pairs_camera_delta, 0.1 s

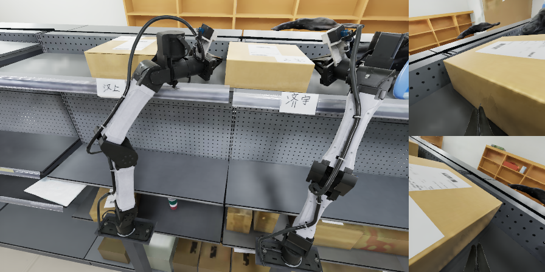R 341 -232 660, -46 -47 75, 80 -58 13, 0. L 47 -251 699, 77 -35 53, 62 60 -51, 0. Camera 791, 0 -81 -59

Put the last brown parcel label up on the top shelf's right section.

R: position x=-10 y=+14 z=-36 rotation rx=-4.4 ry=-5.5 rz=+8.6 | L: position x=-6 y=+21 z=-39 rotation rx=-0.5 ry=+4.8 rz=+3.9
